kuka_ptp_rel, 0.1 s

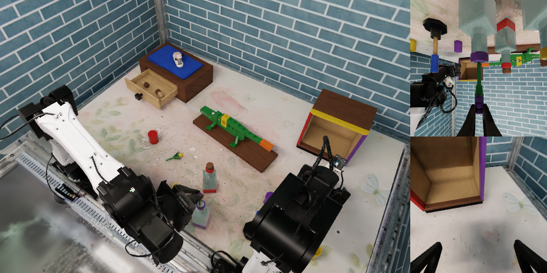R joints -6 90 22 41 2 1, 381 -352 82, 88 -13 -45, -15 -99 -1, 94. L joints -98 109 87 -56 -59 104, 84 -101 186, 83 -23 -51, 27 96 1, 10. Camera -164 -296 817, 51 35 -78, 57 -82 0

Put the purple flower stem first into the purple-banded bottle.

L: PTP_REL {A1 -0.01, A2 0.05, A3 0.11, A4 -0.02, A5 0.00, A6 -0.03}
L: GRIP(4.9)
